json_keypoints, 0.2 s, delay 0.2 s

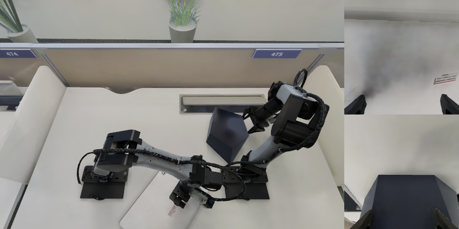R 214 -343 77, -10 42 -90, -99 -16 3, 73. L -82 -32 40, -20 14 -97, -81 54 24, 93. Camera -179 8 831, 52 0 -86, 0 -100 0
{"right": {"points": [225.5, -392.7, 185.4, 259.7, -334.9, 75.5, 167.5, -350.2, 78.6]}, "left": {"points": [-58.3, -49.2, 156.4, -127.6, -2.2, 53.7, -36.9, -62.8, 26.3]}}

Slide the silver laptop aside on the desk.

{"right": {"points": [208.4, -406.1, 181.9, 247.6, -352.2, 71.9, 155.5, -362.7, 72.9]}, "left": {"points": [-6.3, -44.5, 167.2, -75.6, 5.0, 65.5, 13.0, -59.3, 36.8]}}
